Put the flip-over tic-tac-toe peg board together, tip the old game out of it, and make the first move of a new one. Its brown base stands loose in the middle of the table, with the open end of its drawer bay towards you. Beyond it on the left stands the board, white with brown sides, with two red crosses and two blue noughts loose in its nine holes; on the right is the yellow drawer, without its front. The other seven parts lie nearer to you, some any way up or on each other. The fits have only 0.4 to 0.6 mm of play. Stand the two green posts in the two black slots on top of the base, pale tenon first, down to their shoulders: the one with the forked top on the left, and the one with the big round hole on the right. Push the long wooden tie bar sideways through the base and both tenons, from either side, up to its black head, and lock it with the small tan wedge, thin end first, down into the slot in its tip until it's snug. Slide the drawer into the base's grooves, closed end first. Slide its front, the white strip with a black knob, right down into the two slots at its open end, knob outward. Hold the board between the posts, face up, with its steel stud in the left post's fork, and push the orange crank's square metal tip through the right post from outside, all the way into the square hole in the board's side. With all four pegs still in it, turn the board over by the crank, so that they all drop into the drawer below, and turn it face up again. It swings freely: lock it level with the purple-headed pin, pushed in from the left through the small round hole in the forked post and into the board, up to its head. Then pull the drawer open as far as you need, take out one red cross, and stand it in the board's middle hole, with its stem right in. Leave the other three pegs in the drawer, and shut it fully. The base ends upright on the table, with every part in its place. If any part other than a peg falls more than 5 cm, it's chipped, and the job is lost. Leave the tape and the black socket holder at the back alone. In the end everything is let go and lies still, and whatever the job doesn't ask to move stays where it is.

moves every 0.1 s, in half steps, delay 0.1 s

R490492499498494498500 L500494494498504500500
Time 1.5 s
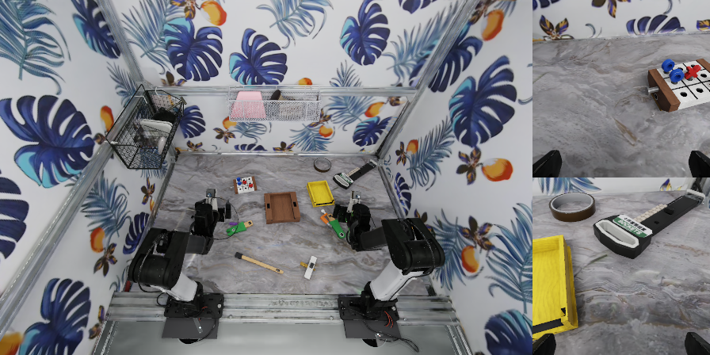C551 R588708386513543589599502485095 L443703383501535594600503498094

R480484499498490498500 L501488488496508502500
R458472495496478494500 L506476472490520503500
R436456494497466490500 L509466458486530507500
R414456495495454486500 L516470443479538509500
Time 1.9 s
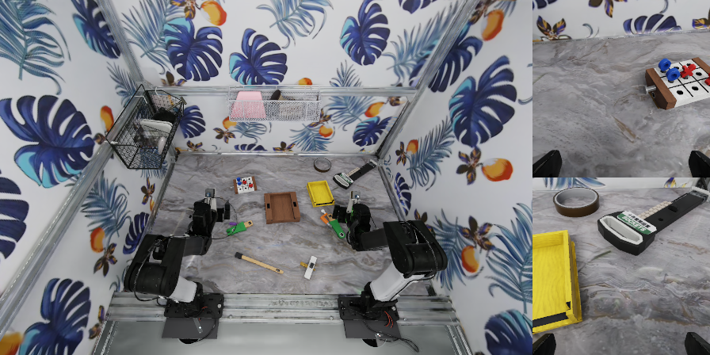C551 R585707385509545589599501489095 L443700381504536593600503495094

R406464494491448485500 L524484435471546510500
R404478492489446483460 L528498432465550510500
R403484488487444483460 L531500430463552510500
R401486486487444483465 L531504424463554510460
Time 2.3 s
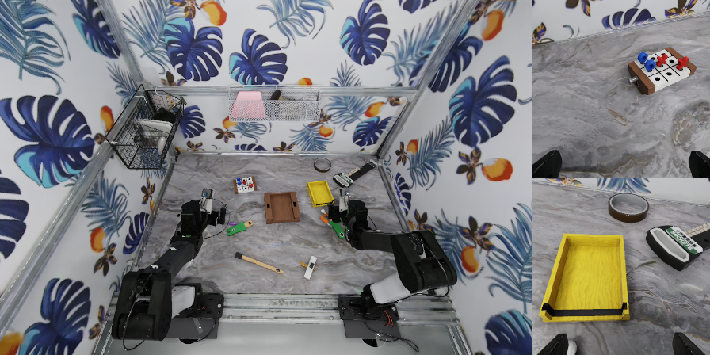C551 R572702384491548587599495513066 L443694373518544588597507477094

R401482486489442483486 L533504420463556510460
R401480484491442483493 L531504416465556508474
R401482482491442483500 L534500414467556508495
R401484482491442483500 L533504416470554506500
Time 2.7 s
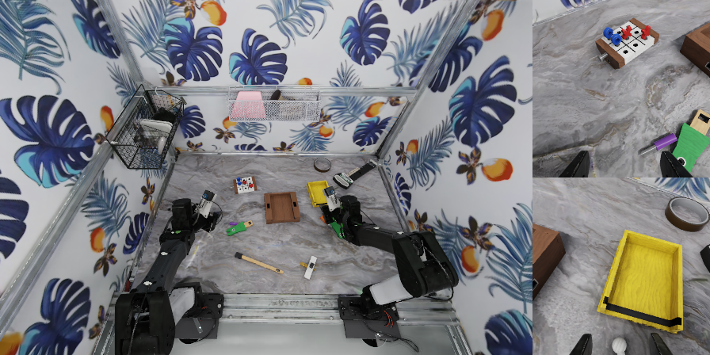C551 R558702382473555579591489539043 L445693364533558574589507455051

R403486482491442483500 L533504418472552504500
R403492480489444483500 L526506432478542503500
R405502476487444483500 L524508443480534499500
R406508472485442483500 L518506461486524497500
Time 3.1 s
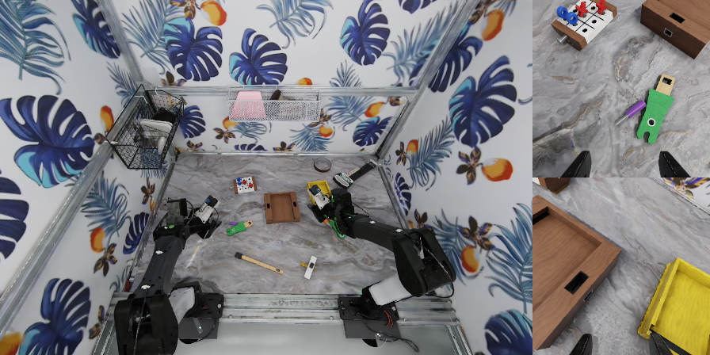C551 R543699380457560567577484562043 L447694356544568559578504437050

R408508472485442483500 L513498477492516496500
R406506472485442483500 L511490487498510496500
R406506468485442483500 L510484493500506494500
R408508466485442483500 L510484497500506494500
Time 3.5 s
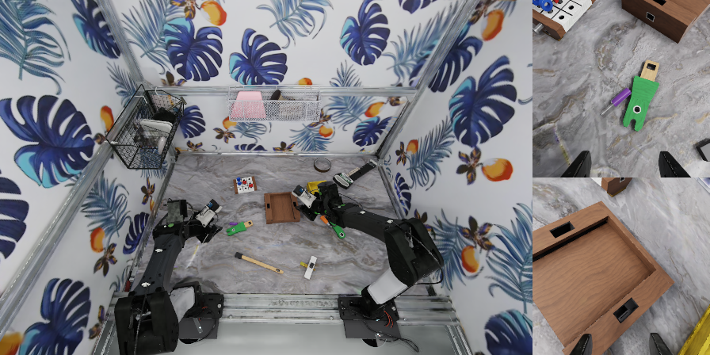C551 R529699378446567551556483581043 L448696352547571553574502432050

R410510464483442483500 L508484497500504494500
R412512462483442483500 L506486498500504496500
R414512460483442483500 L504490498
R415514457483442483500 L502496498
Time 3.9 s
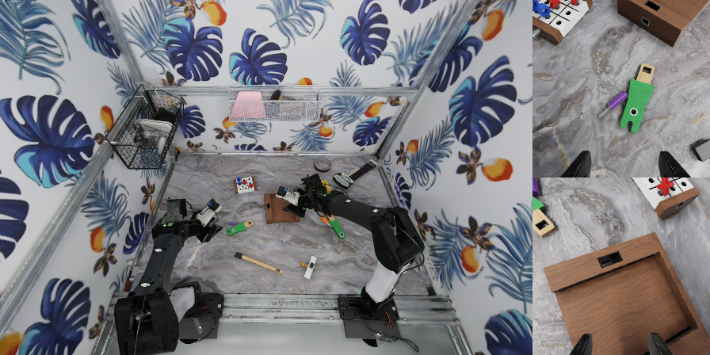C551 R515699376441574532531484594043 L449695352549570552572501431050

R417514457481442483500
R419518455481442481500
R421520453479442481500
R425524449479442481500
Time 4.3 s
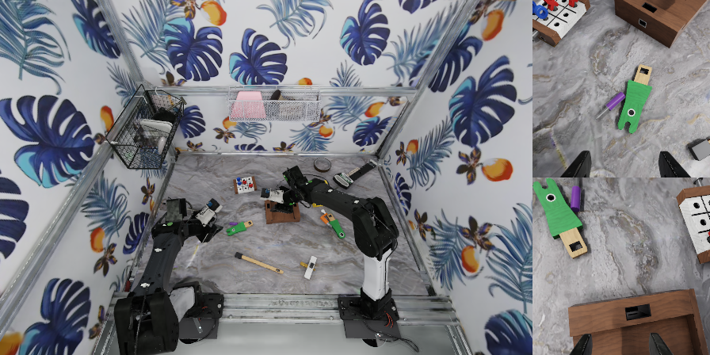C551 R501700375441580514504486599043 L449694352550570551572500430050

R433524446479446483500
R457522447479456485500
R469524448479464485500
R477522452481470487500
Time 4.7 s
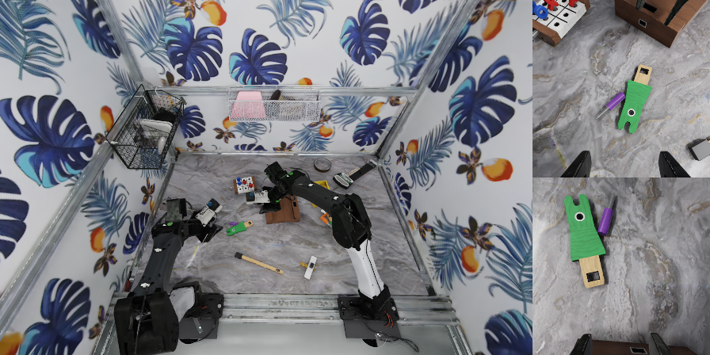C551 R489702372446584497481491598043 L449694352550570551572500430050

R477522458483472489500
R479522457483476491500
R482518461484478493500
R490514463484484493500
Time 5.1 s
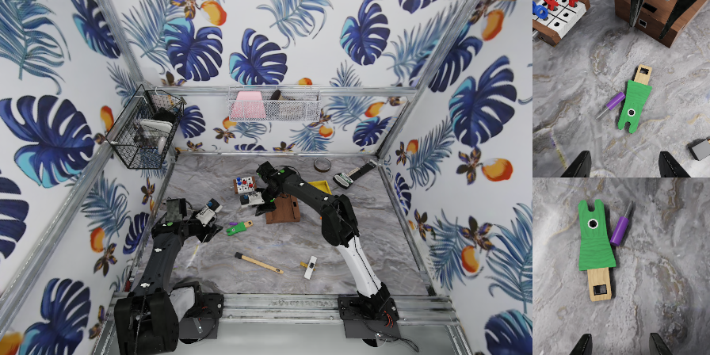C551 R485704371450586489470494595043 L449694352550570551572500430050

R492512467486486495500
R492514467486486495500
R488516467486486495500
R486520467486486495500
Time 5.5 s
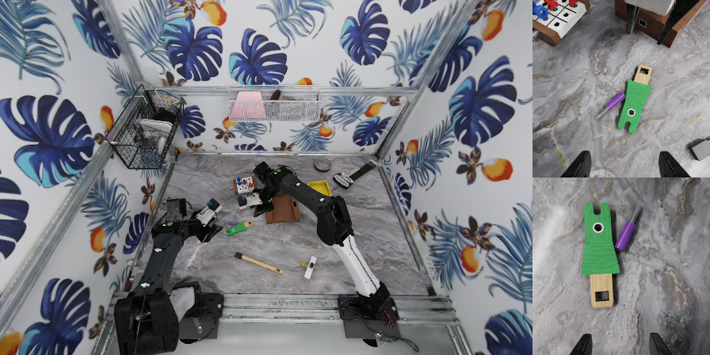C551 R483705370452586486465496594043 L449694352550570551572500430050

R490518467486488495500
R498512468486490497500
R502508470486492497500
R502504474488494497500
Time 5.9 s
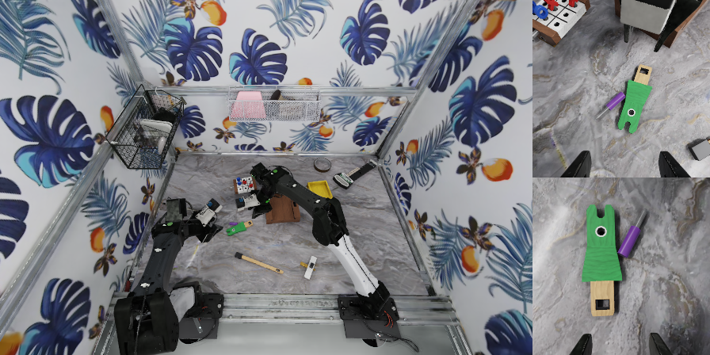C551 R481707369453587483462497592043 L449694352550570551572500430050

R500504476490494499500
R500506476490496499500
R499508478490496499500
R501508482492496497500
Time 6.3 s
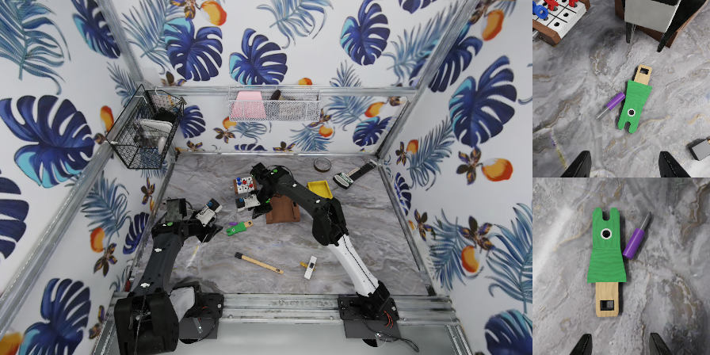C551 R481706368453586481461499592043 L449694352550570551572500430050

R501510486494498498500
R500506494
hold
R500496502
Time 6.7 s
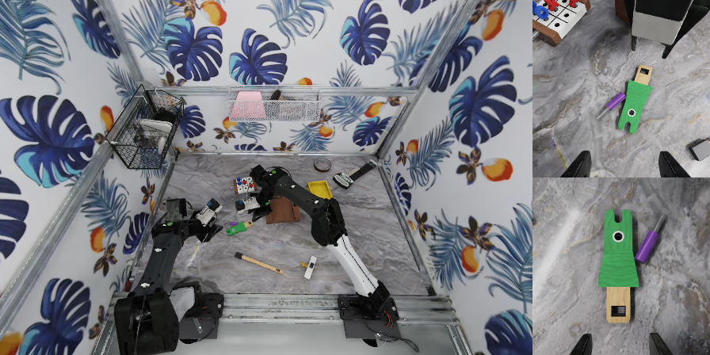C551 R481708366455586478460503591043 L449694352550570552572500430050

R500496504
R500496504
R500496502
R500496502
R500496502
R500496502
R500496502
R500496502
R500496502
R500496502
R498504500
R494512498
R488526493
R482528493
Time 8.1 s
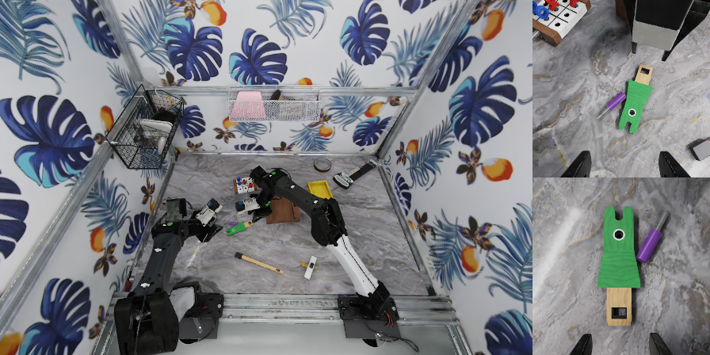C551 R481710366455586477459503591043 L449694352550570552572500431050

R478526493504500500500
R480516499
R484516501
R490520503
